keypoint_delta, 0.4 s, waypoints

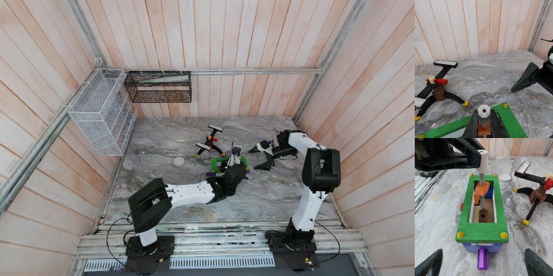R 225 741 462, -91 41 -9, -9 0 100, 92. L 125 678 440, 26 23 94, 96 0 -26, 13. Camera 880, 0 78 63, 100 0 0

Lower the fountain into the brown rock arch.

R499499499500501496500502505 L501513499485498506511498498
